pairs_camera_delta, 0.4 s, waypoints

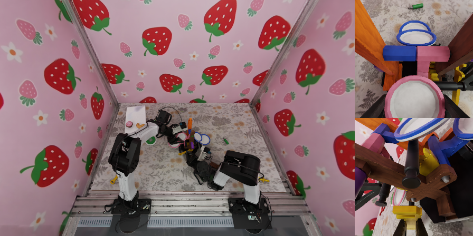R 69 217 889, -45 -53 72, 54 48 69, 13. L 23 121 910, 74 37 56, 10 76 -64, 69. Camera 886, -1 -63 -78

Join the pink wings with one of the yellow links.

R: position x=+0 y=+0 z=+0 grip=-13 | L: position x=-7 y=-9 z=-15 rotation rx=-1.4 ry=-14.3 rz=+10.8 grip=-41
